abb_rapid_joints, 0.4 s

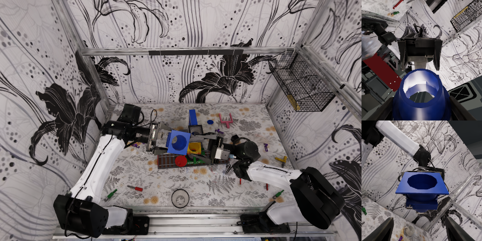R joints 36 81 34 75 -50 -20, 212 1 338, 2 95 30, 75 -21 63, 70. L joints -12 77 79 -61 79 -82, 218 85 363, -11 -97 -19, 74 -21 63, 68. Camera -129 58 897, 64 0 -77, -1 -100 -1
T_ROB_R: MoveAbsJ [35.6,81.2,33.8,74.7,-50.1,-20.3], vmax, fine, tool0;
T_ROB_R: g_MoveTo 70.2;
T_ROB_L: MoveAbsJ [-11.5,77.4,79.0,-61.3,79.3,-81.8], vmax, fine, tool0;
T_ROB_L: g_MoveTo 67.9;

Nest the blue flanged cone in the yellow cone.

T_ROB_R: g_MoveTo 71.5;
T_ROB_L: MoveAbsJ [-11.5,77.4,78.6,-60.9,79.0,-81.9], vmax, fine, tool0;
T_ROB_L: g_MoveTo 27.4;
